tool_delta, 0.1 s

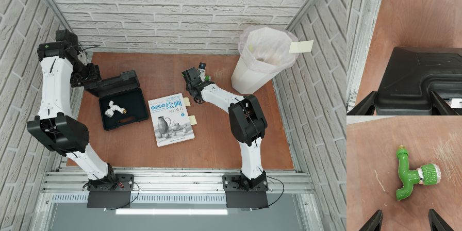R 150 790 518, 22 72 66, 96 -3 -28, 59. L -349 624 417, -8 97 23, 95 0 30, 73. Camera 844, 1 92 38, 100 -2 0

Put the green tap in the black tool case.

R497495538502501500494 L500500500500500500498
